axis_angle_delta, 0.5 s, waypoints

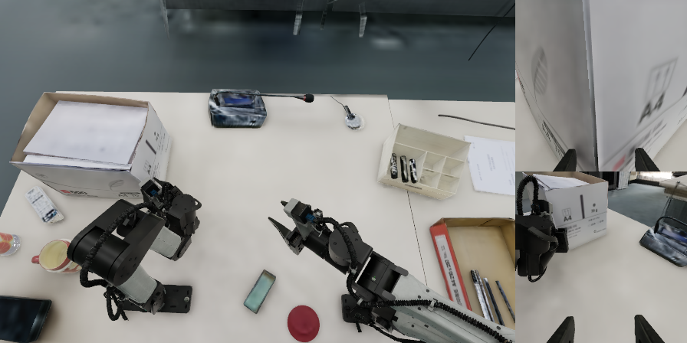R 210 -17 219, 57 77 -27, 80 -60 0, 46. L 302 359 95, 63 77 -11, 77 -63 1, 44. Camera 58 26 835, 38 2 -92, 5 -100 0

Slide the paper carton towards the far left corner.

right rotation: 0.97 0.08 0.22 0.4; gripper: 4.6
left position: 1.1 2.5 -0.3; rotation: 0.02 0.22 0.97 3.9; gripper: 4.3
